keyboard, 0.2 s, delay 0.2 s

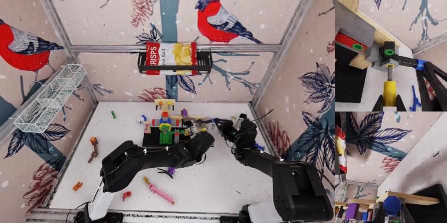R 238 622 529, -42 19 89, 41 91 -1, 18. L 170 650 474, 39 36 85, 71 -71 -2, 15. Camera 802, -1 72 70, 100 2 0

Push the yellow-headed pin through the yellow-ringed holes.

R> x14 L> a6 r4 w8 i1 q2 x15
